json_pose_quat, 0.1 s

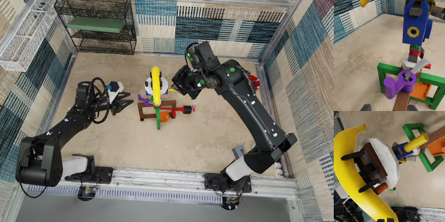R 261 -44 347, 34 55 -76, -38 -66 -65, 2. L 297 149 192, 46 -85 -26, -88 -47 -2, 33. Camera -184 -28 946, 49 1 -87, 6 -100 2
{"right": {"position": [0.261, -0.044, 0.347], "rotation": [0.330, -0.905, 0.247, -0.100], "gripper": 0.002}, "left": {"position": [0.297, 0.149, 0.192], "rotation": [0.307, 0.678, -0.410, 0.527], "gripper": 0.033}}

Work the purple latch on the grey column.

{"right": {"position": [0.282, -0.022, 0.354], "rotation": [0.413, -0.890, 0.190, -0.046]}}
